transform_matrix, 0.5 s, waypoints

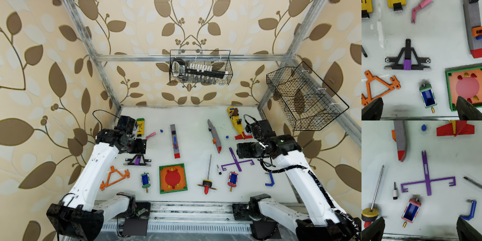R 221 -267 217, 38 3 -92, 5 -100 -1, 85. L 236 275 218, 35 -1 -94, 0 -100 1, 88. Camera -124 31 871, 64 3 -77, 2 -100 -2
right matrix: 0.923 0.049 0.382 0.221 0.042 -0.999 0.026 -0.267 0.383 -0.007 -0.924 0.217; gripper: 0.085
left matrix: 0.939 -0.004 0.345 0.236 -0.002 -1.000 -0.008 0.275 0.345 0.007 -0.939 0.218; gripper: 0.088

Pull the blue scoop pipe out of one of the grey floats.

right matrix: 0.803 0.233 0.548 0.246 0.147 -0.969 0.197 -0.187 0.577 -0.077 -0.813 0.183; gripper: 0.073
left matrix: 0.932 0.070 0.356 0.324 0.069 -0.998 0.017 0.239 0.357 0.009 -0.934 0.210; gripper: 0.079
